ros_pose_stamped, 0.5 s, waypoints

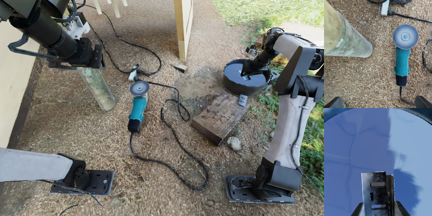R 550 -424 86, 35 4 -93, 10 -100 -1, 36. L 274 255 334, 47 0 -88, -2 -100 -1, 92. Camera -78 4 586, 61 4 -79, 4 -100 -2
right_pose: {position: {x: 0.5505, y: -0.4240, z: 0.0862}, orientation: {x: -0.982, y: -0.048, z: -0.181, w: 0.014}}
right_gripper: {position: 0.0365}
left_pose: {position: {x: 0.2744, y: 0.2551, z: 0.3336}, orientation: {x: -0.970, y: 0.009, z: -0.242, w: 0.002}}
left_gripper: {position: 0.0920}

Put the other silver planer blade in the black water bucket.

right_pose: {position: {x: 0.5489, y: -0.4236, z: 0.0901}, orientation: {x: -0.982, y: -0.048, z: -0.181, w: 0.013}}
right_gripper: {position: 0.0529}
left_pose: {position: {x: 0.2743, y: 0.2551, z: 0.3336}, orientation: {x: -0.970, y: 0.009, z: -0.242, w: 0.002}}
